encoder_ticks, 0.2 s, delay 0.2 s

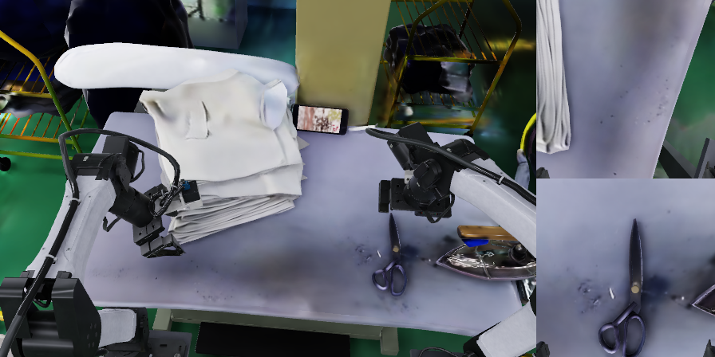R joints 31 85 75 -64 12 30, 289 -204 183, 35 -2 -94, -2 -100 1, 91. L joints 3 65 61 -78 29 72, 191 268 191, 15 -48 -87, -94 -33 1, 91. Camera -297 34 948, 65 6 -76, 8 -100 -1
2399,3011,2906,1322,2180,2394,91,2082,2784,2738,1159,2383,2864,91

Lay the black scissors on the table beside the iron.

done
